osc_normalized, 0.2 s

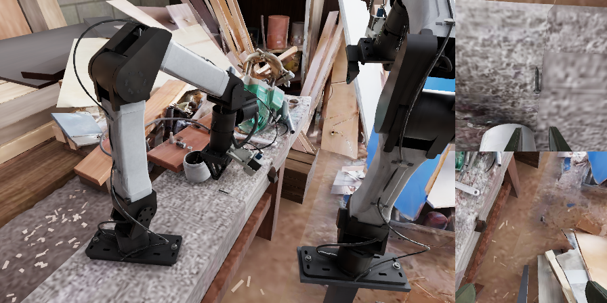R 270 -269 316, 48 0 -88, 1 -100 1, 92. L 219 75 60, 0 10 -100, -96 29 3, 24. Camera -402 -12 545, 83 8 -55, 10 -99 0

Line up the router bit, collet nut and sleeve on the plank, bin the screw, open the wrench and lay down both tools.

[0.000, 0.000, 0.000, 0.000, 0.000, 0.000, -1.00, -0.004, -0.001, -0.005, -0.009, -0.001, 0.007, 0.50]
